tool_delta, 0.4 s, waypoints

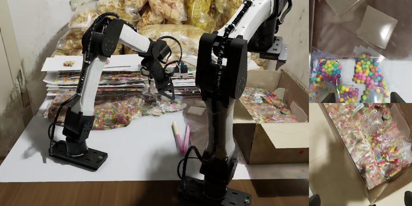R 319 324 847, 21 88 43, 91 -2 -41, 94. L 74 567 1133, 51 86 7, 6 5 -100, 61. Camera 642, 0 48 88, 100 0 0

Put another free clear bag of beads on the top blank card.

R500500500 L491510519492500500501
